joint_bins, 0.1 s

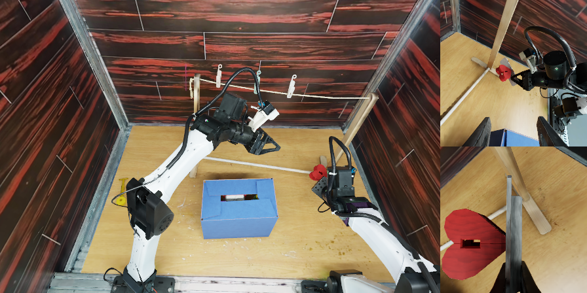R joints 7 67 40 -20 14 42, 326 -317 132, 66 -18 -73, -55 -77 -32, 15. L joints -35 117 125 -46 45 2, 360 -97 336, 4 -90 -44, -89 -24 40, 51. Camera -101 53 893, 63 2 -78, 3 -100 0

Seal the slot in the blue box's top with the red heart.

133 129 128 133 131 132 0 128 128 128 128 128 128 147
